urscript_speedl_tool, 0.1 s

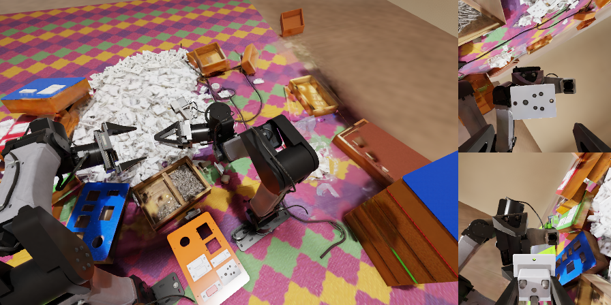R -197 477 380, -97 -7 -21, -16 90 41, 33. L -250 460 345, 79 31 54, -34 -50 79, 83. Camera 707, 0 82 57, 100 0 0

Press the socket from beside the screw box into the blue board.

speedl(in_tool([0.001, -0.006, -0.002, 0.00, 0.00, 0.00]), a=5) # right
rq_move(210) # right
speedl(in_tool([-0.003, 0.002, 0.000, 0.00, 0.00, 0.00]), a=5) # left
rq_move(28) # left
